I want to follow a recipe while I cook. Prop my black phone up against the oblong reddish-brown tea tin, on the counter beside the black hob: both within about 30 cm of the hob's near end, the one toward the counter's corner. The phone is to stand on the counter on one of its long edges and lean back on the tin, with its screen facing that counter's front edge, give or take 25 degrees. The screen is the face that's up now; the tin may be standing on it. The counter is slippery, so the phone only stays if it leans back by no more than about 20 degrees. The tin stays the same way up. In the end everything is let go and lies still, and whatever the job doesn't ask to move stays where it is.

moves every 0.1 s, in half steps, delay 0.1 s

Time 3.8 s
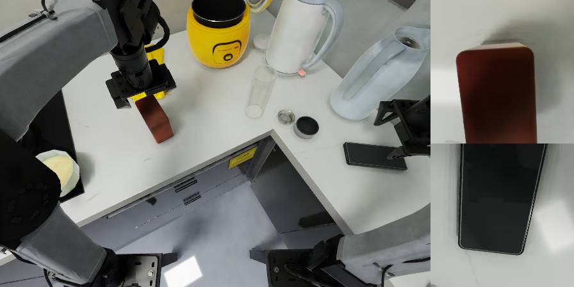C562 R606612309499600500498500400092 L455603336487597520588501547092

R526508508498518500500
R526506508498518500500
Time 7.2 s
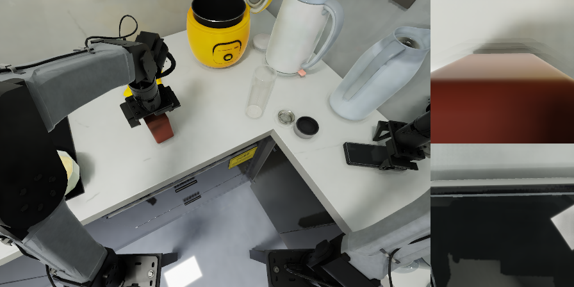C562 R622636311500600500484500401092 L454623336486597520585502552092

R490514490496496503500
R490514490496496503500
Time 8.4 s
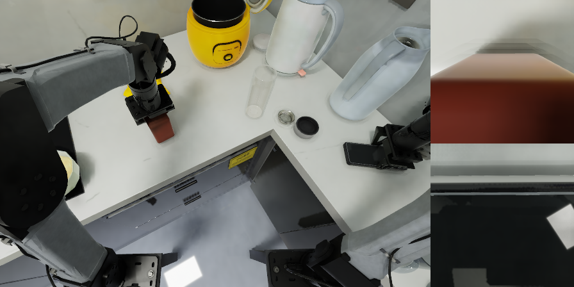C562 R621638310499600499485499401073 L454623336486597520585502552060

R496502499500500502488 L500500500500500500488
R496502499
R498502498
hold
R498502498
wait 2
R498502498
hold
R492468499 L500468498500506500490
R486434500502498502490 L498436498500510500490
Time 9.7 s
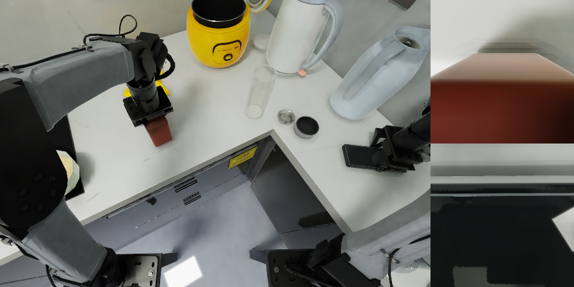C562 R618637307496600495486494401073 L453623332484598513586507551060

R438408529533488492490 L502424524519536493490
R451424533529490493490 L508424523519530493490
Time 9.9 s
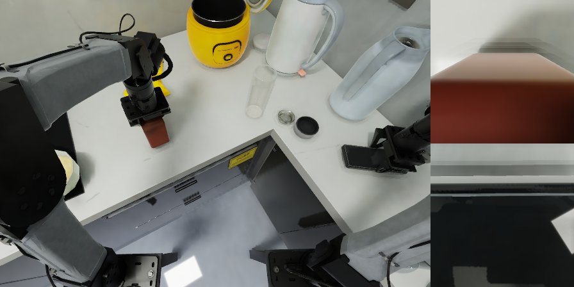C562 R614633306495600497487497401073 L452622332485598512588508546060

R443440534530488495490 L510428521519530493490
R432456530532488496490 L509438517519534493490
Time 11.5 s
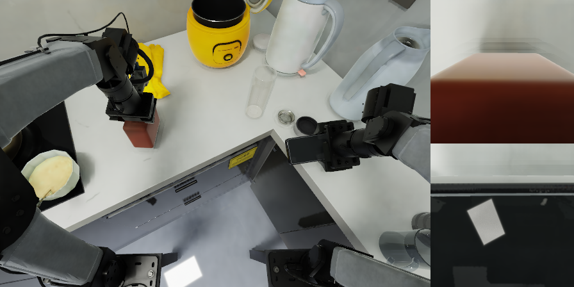C562 R569624311492592539514540409073 L447619329498599516600503494060

R429458523527494505490 L512456510517534493490
R423460524529494505490 L510456510517536491490
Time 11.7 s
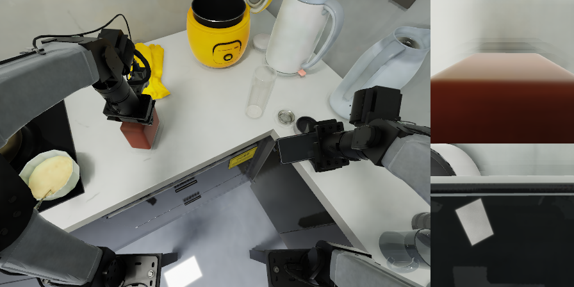C562 R563623312490589544517545412073 L447619329499599516599503487060

R410458520533492504490 L507456507517540491490
R434458518527496505490 L507456507517532493490
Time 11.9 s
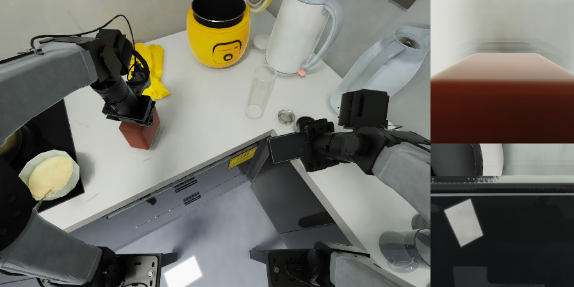C562 R556623313487586549520551416073 L446619329501599516598502480060

R438458517527498505490 L511456506517534493490
R431458522529498503490 L511456506517536491490
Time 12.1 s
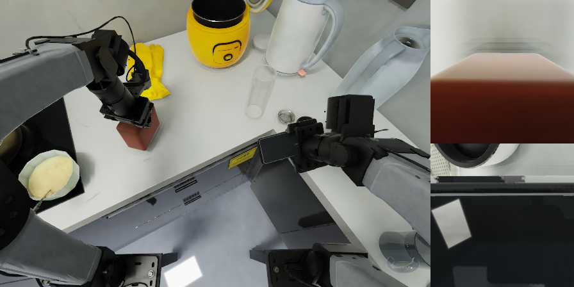C562 R550622313484583553522555420073 L446619328502599515596502473060

R414456521531494505490 L507458505517540491490
R436458517525498506490 L509458505517532491490
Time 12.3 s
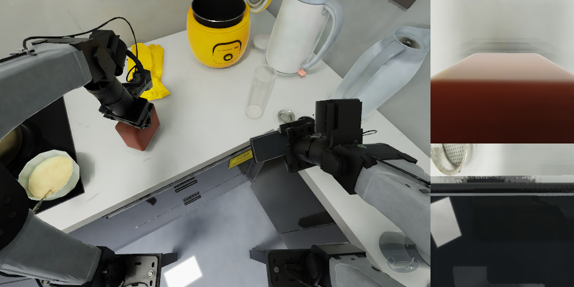C562 R544622314482580557525560424073 L445619328504599515594501467060

R440458517527500505490 L511458504517534491490
R432456520531498505490 L511456502515536491490
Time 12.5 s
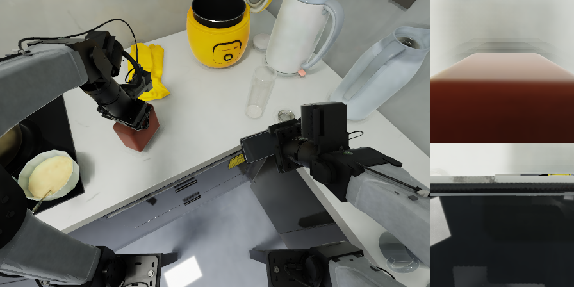C562 R538621314480578560527563427073 L445619328506599515592500460060

R416452521533496504490 L508458501515540491490
R438456517525500506490 L511458504517534491490
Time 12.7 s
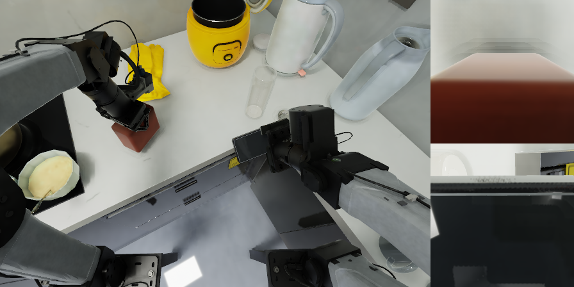C562 R532620315477573564530568433073 L444619327508599514589500454060

R440460517525500506490 L511456506517534491490
R434464518527498505490 L513458504517536491490
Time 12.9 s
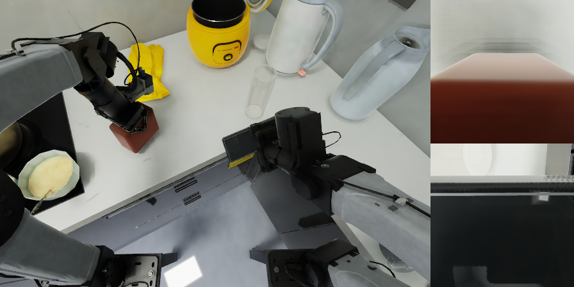C562 R526619316475569568531572438073 L444619326509599513585499448060

R416464517527494505490 L511458502515538491490
R438468515521498504490 L511458506517532491490
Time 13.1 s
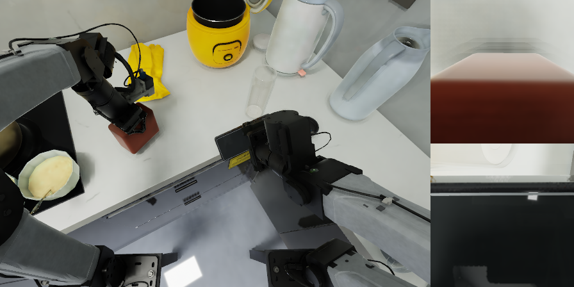C562 R520618317472564571533576444073 L443619326511599512581498442060

R438466515523500504490 L511458506517534491490
R430460518527498505490 L510458508517536491490
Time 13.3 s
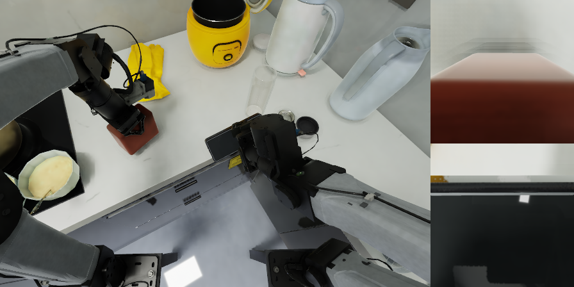C562 R515618317470562573535578448073 L443620325512599511577498437060

R414458517530494507490 L509460506517540491490
R438462515523498506490 L510460510517532491490
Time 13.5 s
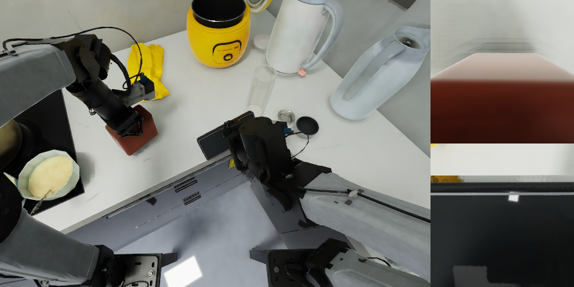C562 R508617318468557576536581454073 L442620324513599510573497431060

R438460517523498506490 L510464512517534491490
R436450519526498508490 L510468512516536489490
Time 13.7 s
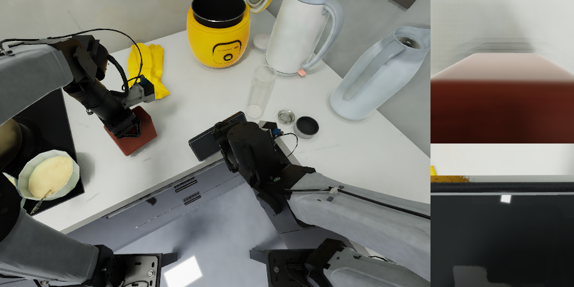C562 R504618317466554577537583458073 L442620323514599509568497426060

R430450518526496508490 L510472512516536489490
R441446521524498508490 L513472514514532489490
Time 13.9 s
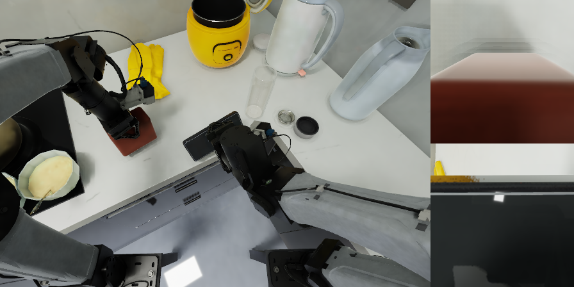C562 R500619317464551578538584462073 L441619323516598508562497422060

R457440522522500508490 L515484514513526492490
R469438522518502509490 L515494516513522492490
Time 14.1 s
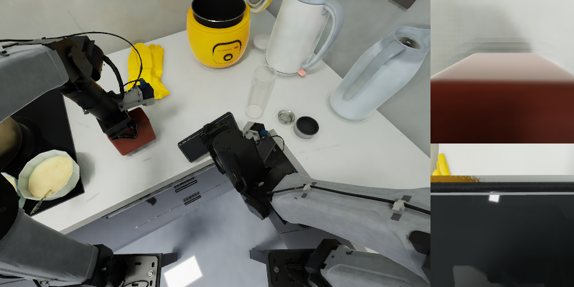C562 R497620317463550579539585464073 L441619322516598508557497418060

R473438521516502509490 L514502512510518490490
R473440521516502509490 L514506512510514490490
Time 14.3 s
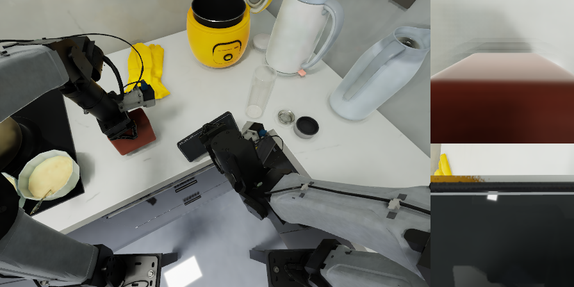C562 R497619318464549579539585465073 L441620322517598508554498416060

R473440519514502510490 L514506510508512490490
R473442519514500510490 L514502512508512490490
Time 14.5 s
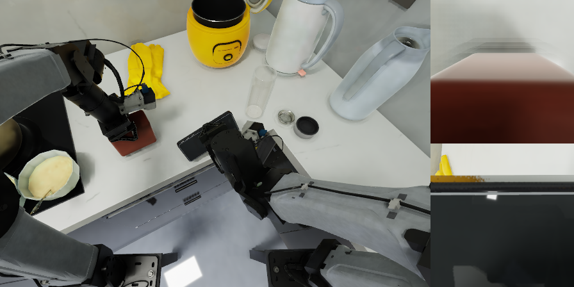C562 R496619318464548580539585466073 L441622322517598508552498414060

R478450516512500510490 L514502512508512490490
R489470508507500507490 L514504512508512490490
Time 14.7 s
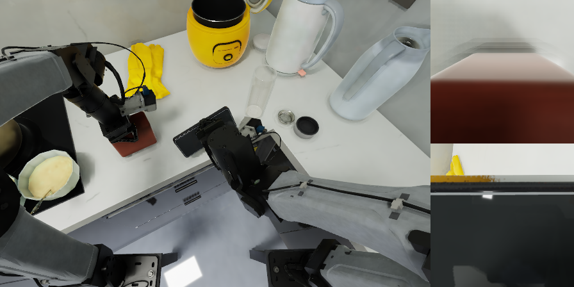C562 R494615320463545581537587468073 L441623322517598508550498414060

R494482503 L514504510506510491490
R496486501 L513502506505508491490
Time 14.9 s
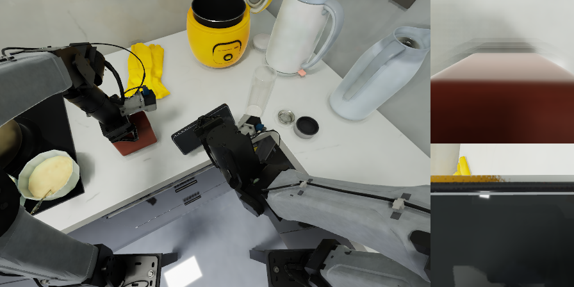C562 R493614320463544582536588469073 L441623323518598509549499413060

R496486501 L513502506505506491490
R498490500 L513502506505506491490
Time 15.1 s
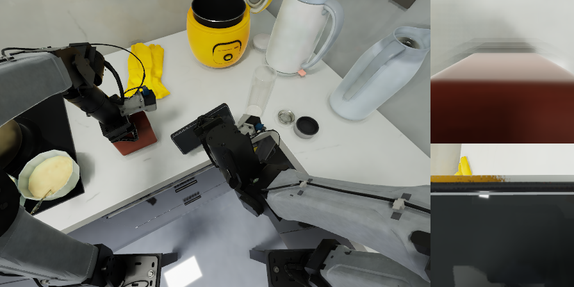C562 R493613320463543582536588470073 L441623323518598509548500412060

R498490500 L513502506503506491490
R500494500 L513502504503504491490
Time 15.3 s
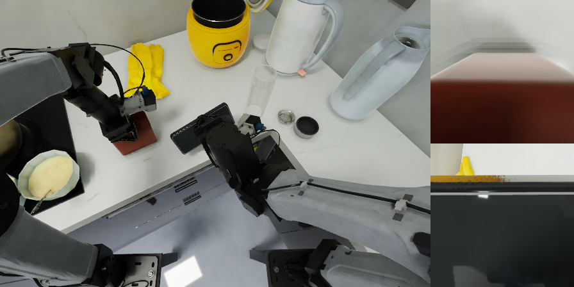C562 R493613320462543582536588470073 L441623323519598510548500412060

L513502504503504493490
L511500502501502496490
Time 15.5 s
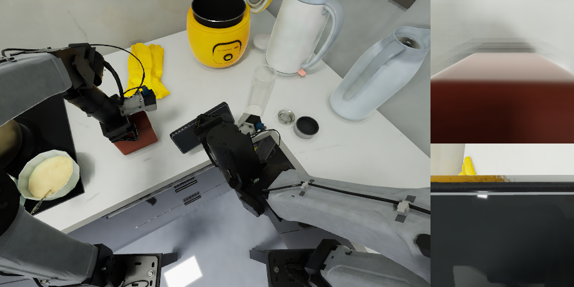C562 R493612320462542582535589471073 L441623324520597510547500412060

L508500501
L506500499
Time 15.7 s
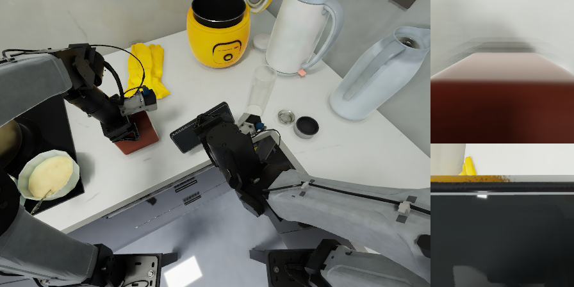C562 R493612320462542582535589471073 L442623324521597511547500412060

L504500499
L504500499
L504500499
L504500499
hold
L502500500500500498533
L502500500500500498533
